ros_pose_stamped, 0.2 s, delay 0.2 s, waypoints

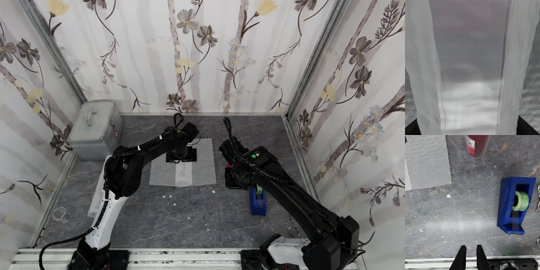R 220 -188 186, 25 -1 -97, -3 -100 0, 14. L 423 31 24, 21 0 -98, 4 -100 1, 93. Camera -125 -56 883, 63 -1 -77, 0 -100 1
right_pose: {position: {x: 0.2200, y: -0.1877, z: 0.1862}, orientation: {x: 0.992, y: -0.013, z: 0.124, w: 0.001}}
right_gripper: {position: 0.0140}
left_pose: {position: {x: 0.4229, y: 0.0310, z: 0.0237}, orientation: {x: 0.994, y: 0.019, z: 0.105, w: 0.001}}
left_gripper: {position: 0.0935}

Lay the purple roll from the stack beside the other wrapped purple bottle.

right_pose: {position: {x: 0.2197, y: -0.1879, z: 0.1856}, orientation: {x: 0.992, y: -0.009, z: 0.126, w: 0.004}}
right_gripper: {position: 0.0139}
left_pose: {position: {x: 0.4232, y: 0.0345, z: 0.0268}, orientation: {x: 0.994, y: 0.015, z: 0.111, w: -0.011}}
left_gripper: {position: 0.0520}
